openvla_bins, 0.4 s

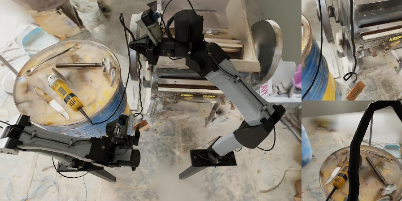R -58 -178 573, -94 -15 30, 28 -84 47, 5. L -98 101 757, 24 -58 78, 96 27 -9, 91. Camera 880, 2 -48 -88

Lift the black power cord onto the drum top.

128 125 121 128 128 130 0 132 130 129 129 128 130 255
